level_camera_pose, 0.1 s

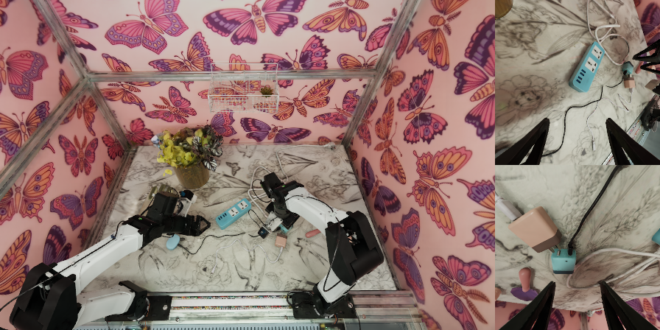R 128 817 407, 12 97 19, -72 -5 69, 63. L -183 789 369, 57 74 36, 82 -47 -33, 80. Camera 888, -1 77 63, 100 1 0
R532704352512597519428495569063 L454697342557574536582453467080

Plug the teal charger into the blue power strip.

R535705348515598514427501569064 L460696348560566545577468445080
